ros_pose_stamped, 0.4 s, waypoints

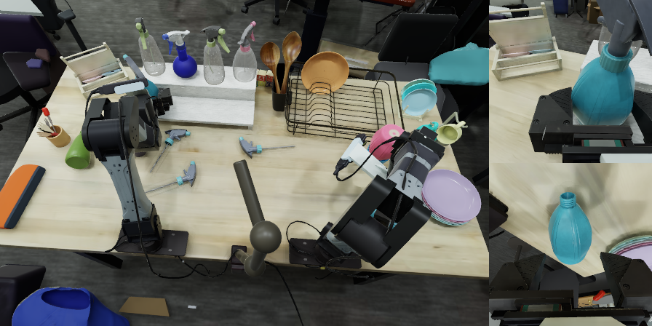R 122 -424 104, -17 -27 -95, 84 -55 1, 92. L 501 366 99, 92 33 -20, 34 -94 -1, 82. Camera -186 -20 849, 49 2 -87, 7 -100 1
right_pose: {position: {x: 0.1218, y: -0.4237, z: 0.1038}, orientation: {x: 0.869, y: 0.468, z: -0.139, w: 0.080}}
right_gripper: {position: 0.0919}
left_pose: {position: {x: 0.5011, y: 0.3657, z: 0.0987}, orientation: {x: -0.764, y: -0.128, z: -0.623, w: 0.112}}
left_gripper: {position: 0.0818}

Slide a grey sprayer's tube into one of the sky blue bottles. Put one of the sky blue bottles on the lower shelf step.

right_gripper: {position: 0.0930}
left_pose: {position: {x: 0.5018, y: 0.3604, z: 0.0950}, orientation: {x: -0.772, y: -0.120, z: -0.616, w: 0.104}}
left_gripper: {position: 0.0930}
